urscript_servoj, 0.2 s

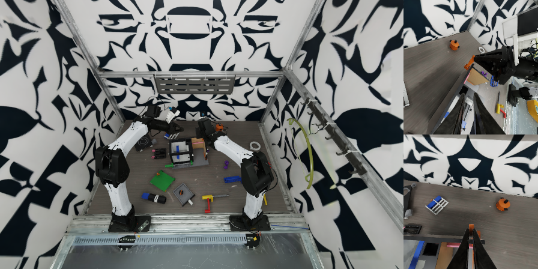R joints 32 105 84 -14 17 13, 476 -62 210, 81 16 -57, 19 -98 -1, 7. L joints -14 112 101 -39 47 10, 445 62 239, 23 -82 -52, -74 -50 45, 19. Camera -129 -46 891, 63 -2 -77, -1 -100 1
servoj([0.5562, 1.8338, 1.4616, -0.2524, 0.2884, 0.2264]) # right
rq_move(235) # right
servoj([-0.2453, 1.9607, 1.7591, -0.6836, 0.8286, 0.1711]) # left
rq_move(203) # left

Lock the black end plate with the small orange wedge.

servoj([0.5562, 1.8521, 1.4673, -0.2416, 0.3225, 0.2377]) # right
rq_move(255) # right
servoj([-0.2931, 1.9714, 1.6616, -0.4941, 0.7701, 0.2405]) # left
